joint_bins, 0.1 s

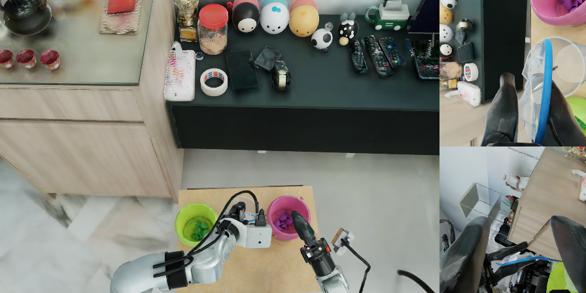R joints -15 -11 -23 -12 91 38 13, 323 -144 414, 87 40 30, 39 -16 -91, 48. L joints -96 42 -70 -18 -34 64 -10, 352 -21 394, 63 -38 -67, -69 11 -71, 13. Camera 59 32 1295, 46 -1 -89, -5 -100 -2

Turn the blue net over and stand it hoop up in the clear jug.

128 128 128 128 128 128 128 172 131 126 125 129 130 127 133 29
